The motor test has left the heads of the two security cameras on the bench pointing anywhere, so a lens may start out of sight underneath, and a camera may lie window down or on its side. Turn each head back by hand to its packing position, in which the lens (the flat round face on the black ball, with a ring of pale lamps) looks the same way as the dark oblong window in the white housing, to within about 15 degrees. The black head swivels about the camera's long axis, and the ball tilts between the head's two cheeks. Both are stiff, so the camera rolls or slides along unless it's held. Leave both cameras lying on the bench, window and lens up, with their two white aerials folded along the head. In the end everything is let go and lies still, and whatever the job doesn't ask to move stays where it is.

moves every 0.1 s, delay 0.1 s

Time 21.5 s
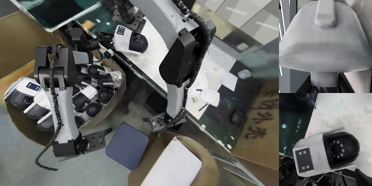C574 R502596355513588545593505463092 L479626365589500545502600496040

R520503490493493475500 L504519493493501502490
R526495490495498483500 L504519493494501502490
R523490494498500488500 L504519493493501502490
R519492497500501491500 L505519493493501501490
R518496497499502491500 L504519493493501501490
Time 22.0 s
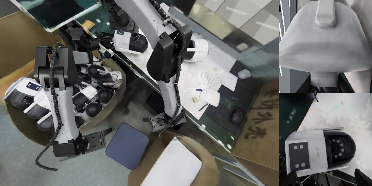C574 R501599354524587542596486475092 L479626365589500545502600496040

R515497498499502493500 L504519493493501502490
R512497498499502495500 L504519493494501502490
R507499500 L504519493493501502490
R503501501 L504519493493501501490
R500502501 L505519493493501501490
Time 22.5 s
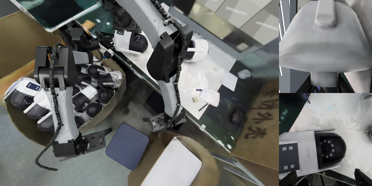C574 R505597353531586541594479474092 L479626365589500545502600496040

R499502501 L504519493493501502490
L504519493494501502490
L504519493493501502490
L504519493493501502490
L504519493493501502490
L504519493493501501490
L505519493493501501490
R503504500500500502460 L505519493493501502490
R508508501499501504460 L504519493494501502490
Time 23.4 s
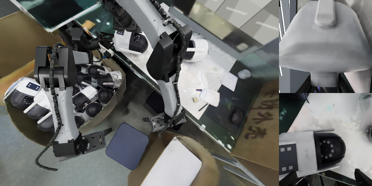C574 R505598353532586541594478473083 L479626365589500545502600496040

R508506501500501504460 L504519493493501502490
R503494504503500506460 L505519493493501502490
R498488505505498506463 L505519493493501501490
R496489504504498506482 L504519493493501502490
R499494504503498505500 L504519493493501502490
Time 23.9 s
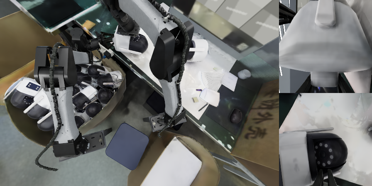C574 R509605354533586538593477472007 L479626365589500545502600496040

R501498506502498504500 L504519493493501502490
R503503507502498504500 L505519493493501502490
R502504509503498505500 L504519493493501501490
R502507510503498505500 L505519493493501502490
R501506512503498505500 L505519493493501502490
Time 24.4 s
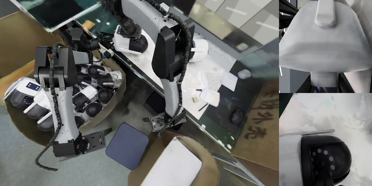C574 R511611356534587537593476471003 L479626365589500545502600496040

R502503509503498505500 L504519493493501502490
R505505505502498504500 L504519493493501501490
R508509494496499501500 L504519493493501501490
R511512486490500498500 L504519493493501501490
R517515483487501495500 L504519493493501502490
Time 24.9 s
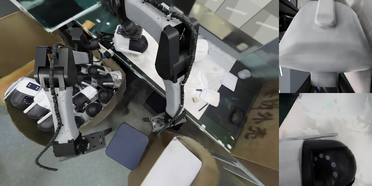C574 R511613359530586542594481472003 L479626365589500545502600496040

R522517481485501493500 L504519493493501502490
R524516479482500496500 L504519493493501501490
R526516478480499499500 L504519493493501501490
R529516477477498501500 L504519493493501501490
R531516475476498502500 L504519493493501501490
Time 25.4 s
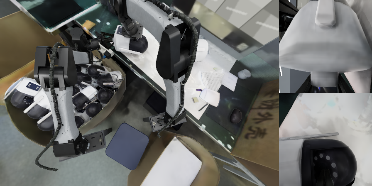C574 R511613359526588539595484474003 L479626364589500545502600496040

R533516474475498502500 L504519493493501501490
R535517473475498501500 L504519493493501501490
R536518472474499501500 L504519493493501501490
R537519471474499500500 L504519493493501501490
R535520470474498501500 L504519493493501501490
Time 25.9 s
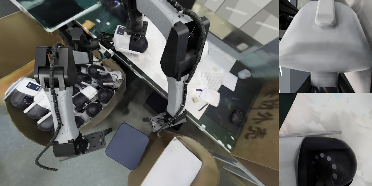C574 R513612359511595530598495479003 L479626364589500545502600496040

R531523470474498502500 L504519493493501501490
R526524472475497503500 L504519493493501501490
R518525473475497506500 L504519493493501501490
R508524475479496504500 L504519493493501501490
R502522477482496502500 L504519493493501501490
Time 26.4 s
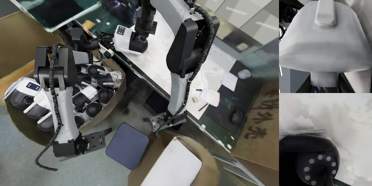C574 R523612357504599516598499479003 L479625364589500545502600496040

R498520478485496501500 L504519493493501501490
R496519480487497501500 L504519493493501501490
R491509489493497503500 L504519493493501501490
R488501498498497505500 L504519493493501501490
R487490501501497506500 L504519493493501501490
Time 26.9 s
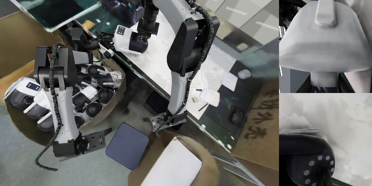C574 R525613357504599513598498480003 L479625364589500545502600496040

R485482504503497506500 L504519493493501501490
R485481504503497506500 L504519493493501501490
R487476503504497505500 L504516494494501501490
R491476499502497504500 L503514495495501501490
R492477497502498503500 L503513496495501501490
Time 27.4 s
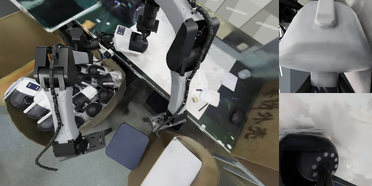C574 R523610357500599514598502480003 L479626364589500545502600496040

R492478497502498502500 L502512496496501501490
R493482497 L502510496496500501490
R493484498501498502500 L502510497496501501490
R493488499 L501507498497500500490
R493491499 L500505499
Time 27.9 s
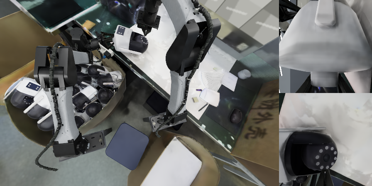C574 R523605357500599514598503481003 L479626364589500545502600496040

R493493499 L500502500499500500490
R493492500502498502500 L499501500
R493491501503498502500
R493491501503498502500
R494491501503498502500
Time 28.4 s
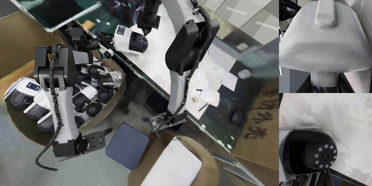C574 R523605356500599513598503481003 L479626365589500546502600496040

R495492502503499502500
R497492502503499501500
R499493502
R499494502
R500495501
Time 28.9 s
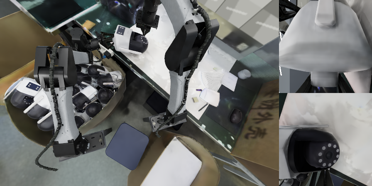C574 R521604356498599513598504483003 L479626365589500545502600495040

R501495501
R501495500
R501495500
R501496500
R501498500
hold
R501502500
R501502500
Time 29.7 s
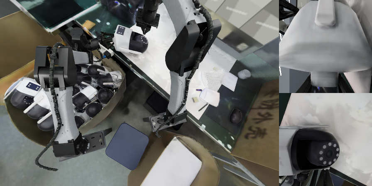C574 R521603356498599515598505483003 L479626365589500545502600495040

R501502500
R501502500
R501502500
R501502500
R501502500
R501502500
R501502500
R500502500
R501502500
R504505501497500508524 L503510496497501501490
R506509502495499516524 L505519492494501502490
R507511502493499523513 L505519492494501502490
R509507504494499527500 L505519493494501501490
R505502504496498529500 L504519493494501501490
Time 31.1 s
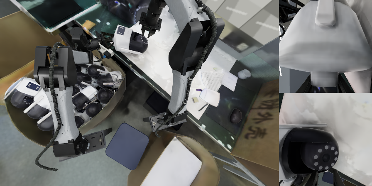C574 R525608357488599508597514481026 L479625365589500545502600496040

R499499503496496531500 L504519493494501501490
R492502502497496529500 L504519493494501501490
R488507501498496526500 L504519493494501501490
R484513499498496519500 L504519493494501501490
R482512499499497514500 L504519493494501501490
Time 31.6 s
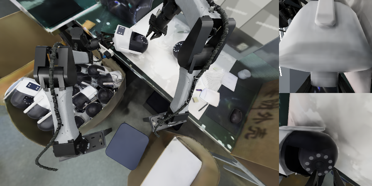C574 R528612358461592503590539480026 L479625365589500545502600496040

R483508502501498510500 L504519493494501501490
R485508501501499507500 L504519493494501501490
R486507492496498506500 L504519493494501501490
R483510482490497506500 L504519493493501501490
R479513480489496506500 L504519493493501501490
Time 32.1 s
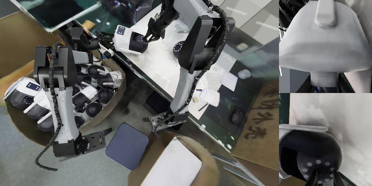C574 R527615358456590502588544481026 L479625365589500545502600496040

R475514479489496507500 L504519493493501501490
R473514479490495500500 L504519493493501501490
R470514479492495492500 L504519493493501501490
R469515478493495485500 L504519493493501501490
R469518476493495480500 L504519493493501501490
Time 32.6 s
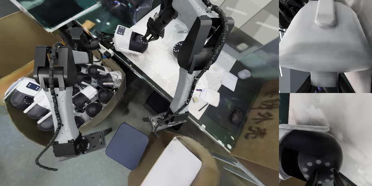C574 R526614358461592503590539482026 L479625364589500545501600497040

R469521475493496479500 L504519493493501501490
R469524474492497479500 L504519493493501500490
R470527475492499479500 L504519493493501500490
R471529477492500479500 L504519493493501500490
R478530480490501486500 L504519493493501501490
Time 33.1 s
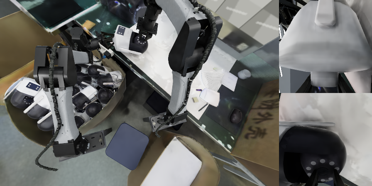C574 R519612355492599510599510487026 L479625364589500545501600497040

R487531483489502492500 L504519493493501501490
R490531483488502499500 L504520493493501500490
R490530484488502500500 L504519493493501500490
R495521494493503500500 L504519493493501500490
R500511503499504499500 L504519493493501500490
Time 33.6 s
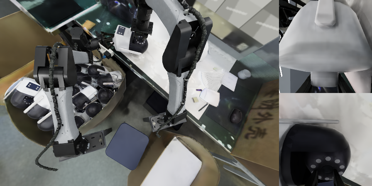C574 R517613354501599511599500487026 L479625364589500545501600497040

R502500510503504498500 L504519493493501500490
R504492514505504499500 L504519493493501500490
R504491514506504499500 L504519493493501500490
R503489508503504499500 L503517494494501500490
R502489502500503498500 L503515495494500500490
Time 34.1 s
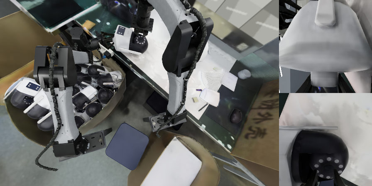C574 R517609357501599517599501485026 L479625364589500545501600497040

R502486500499503499500 L502513496495500500490
R503492497498503498500 L502512496495500500490
R504501493495503498500 L502511497495500500490
R503505493494503498500 L501510497495500500490
R502507496495502498500 L500508498496500499490
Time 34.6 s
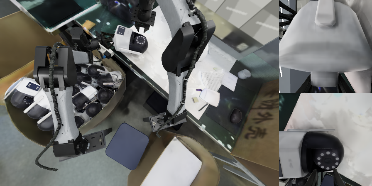C574 R517601358502598521599502484026 L479625364589500545501600497040

R501508497496502498500 L500505499497500499490
R501511497496502498500 L499502500
R501511498496502499500 L499501501498500499490
R500511499497502499500
R500511499497502499500
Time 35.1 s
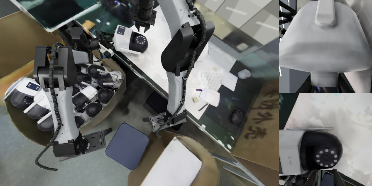C574 R517600357502598520599501484026 L479625365589501545502600495040

R500510499497502499500
R500508499497501499500
R500504499
hold
R500495500
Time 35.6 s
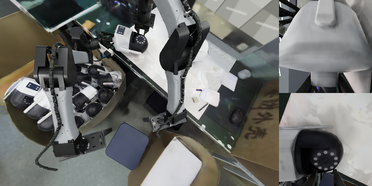C574 R518604357504599516598499483026 L479626365589501545502600495040

R499495501
R500496500
R500498500
hold
hold
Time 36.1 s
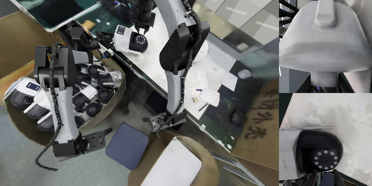C574 R518603357504599516598499482026 L479626365589500545502600495040

R514496501501505503540 L499500499500500500529
R528492503501509505540 L499500499500500500529
R539485505502512507521 L499499500500499500521
R534479509505511508500 L498494502
R534476506506511509500 L498494503
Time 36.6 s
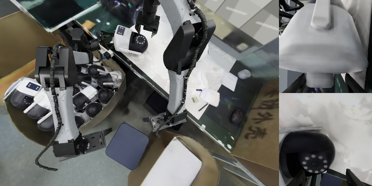C574 R526605357504599513597499475066 L479627364590501544502600494067

R531478502506511510500 L499495503
R534480501505512511500 L499495502
R527481503506510509500 L498495503
R530481503506511509500 L492494499500495502500
R531482499506511510500 L485493496500492504500
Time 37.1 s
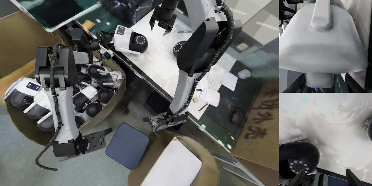C574 R539600358499599516592507462066 L479627364590501544502600494067

R536481496506512511500 L479492493499491505500
R528482498507510509500 L481491497499492505500
R529481499508511509500 L478486500501491506500
R529483498508511509500 L476483500503490507500
R534484496507512510500 L472481498504488508500
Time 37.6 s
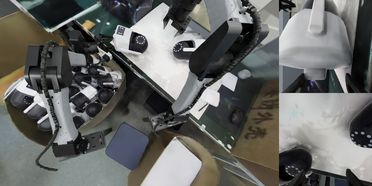C574 R554596356495598520584515447066 L477629359587508548499599487068

R529485498507510509500 L473480501505490507500
R531486499507510509500 L471477502506489507500
R531489499507511509500 L474470503509490508500
R536490498507512510500 L473468500509489509500
R528490499507510508500 L476467503510491509500
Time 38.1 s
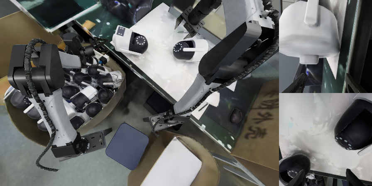C574 R568595353490597524573523435066 L469632355581517556495598479068

R530491501507510508500 L483466507512494507500
R530492502507509508500 L489464510513496506500
R536494502507511509500 L492464509513498505500
R530495502506509508500 L493464509513498505500
R531497501506509508500 L493462509514498504500
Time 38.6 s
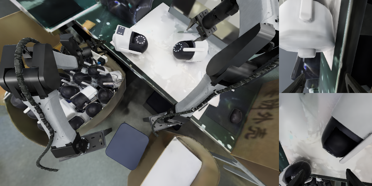C574 R583595352488595529560530426066 L465633354577521560492597476068

R531499501506509508500 L494465508513498503500
R536501501506510509500 L495474506510499502500
R530502502505508508500 L497487504506499502500
R531504500505508508500 L499497502
R532504500506508508500
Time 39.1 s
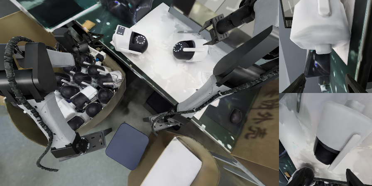C574 R597595349486593533546536419066 L464624357576517563489599487068

R538502499507510508500
R532502500506508507500
R532506501506508507500
R532508502508509508500
R538509502509510509500
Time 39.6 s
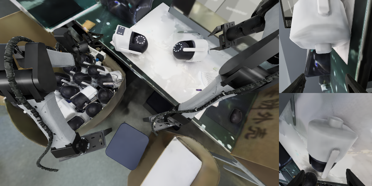C574 R610597346484591538532541415066 L464624357576517563489599487068

R530507503508508507500
R526516506506507508500
R519519511506505509500
R517521513506505509500
R514515510506504507500
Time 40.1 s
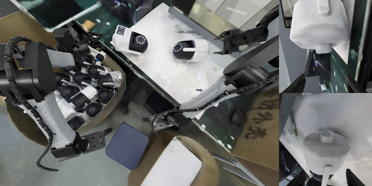C574 R621603345481588543519546413066 L464624357576517563489599487068

R512512510506503506500
R507510511506502505500
R504513512505501506500
R504515511504501506500
R503514509503501505500
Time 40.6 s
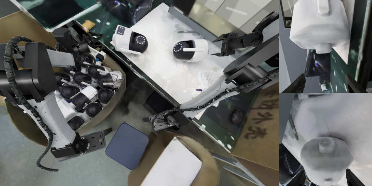C574 R624608347479586545514549414066 L464624357576517563489599487068

R503512508504501505500
R503510508504501504500
R503511507504501505500
R503512506503501505500
R502511505502500505500
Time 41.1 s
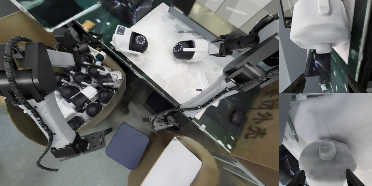C574 R625611349477586547511550414066 L464624357576516563489599488068

R502508503502500504500
R502505503503500503500
R502501503503500503500
R501501503504500503500
R501501503504500503500
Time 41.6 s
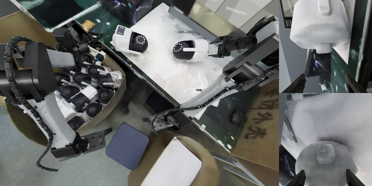C574 R625614350476585546510549414066 L464624357576516563489599488068

R502501502503500502500
R501502501
R500503500
R499504500
R499503500
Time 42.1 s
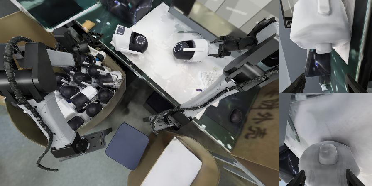C574 R625613350474583549509552415066 L464624357576516563489599488068

hold
hold
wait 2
R499509504499497503500
R497516507499494506500
R497518508499493507500
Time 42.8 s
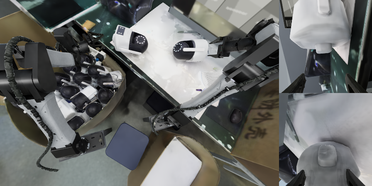C574 R625615351473583548509552415066 L464624357576517563489599487068

R494514507499494506500
R494505506500495505500
R495499507501496503500
R496496505501497502500
R494499504501497502500
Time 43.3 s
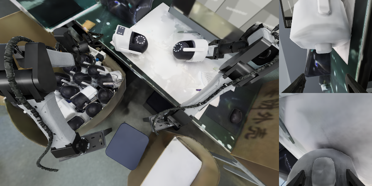C574 R625623354465582546510551415066 L464624357576517563489599487068

R495500504500497503500
R495501505501497503500
R495503506500497503500
R494502504500497503500
R495498504500497502500
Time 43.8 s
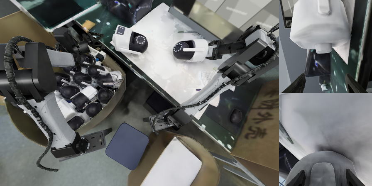C574 R625626355462581545509552415066 L464624357576517563489599487068

R494495503
R494493502
R494493502
R495493502
R495495502
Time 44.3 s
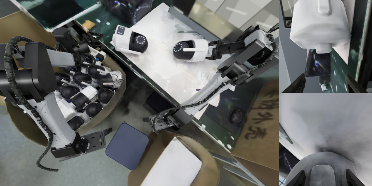C574 R625626355461580544509552415066 L464624357576517563489599487068

R496497502
R497500500
hold
hold
hold
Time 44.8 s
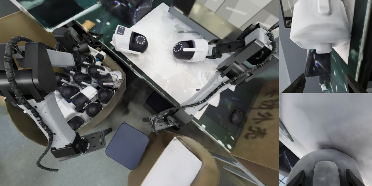C574 R624625356459580544511552415066 L464624357576517563489599487068

R500502501501499500460
R498503502502497501460
R498503502502497501477
R499503501502498501488
R499503501501499501488
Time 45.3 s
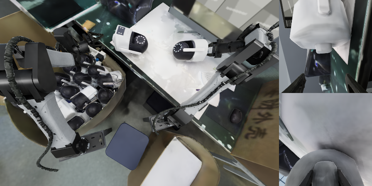C574 R624625356459580544512553416038 L464624357576517563489599487068

R499503501501500501488
R497498502502500503490
R494493503503501505490
R492488504504501504490
R489484504504501503490
R487479504504501500490
R486474503504501497490
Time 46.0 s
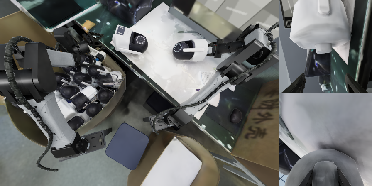C574 R623625356458579545512554417038 L464624357576517563489599487068

R484468503503501493490
R485461503502501488490
R486452502500502483490
R487445500499504480490
R485441498497505477490
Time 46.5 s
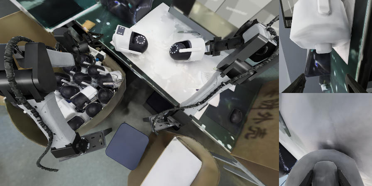C574 R617621356465584541520550416038 L464624357576517563489599487068

R482439495495506477490
R481441491493505477490
R481443486491505478490
R481445483490503478490
R482444481490501477490
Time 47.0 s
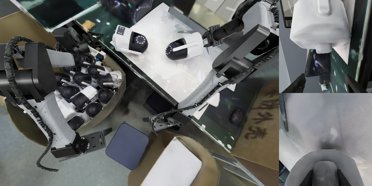C574 R608610356488595528535531412038 L464624357576517563489599487068

R490451483494502483490
R497458484499504488490
R504465486502506493490
R508469489504506494490
R507469492505506495490
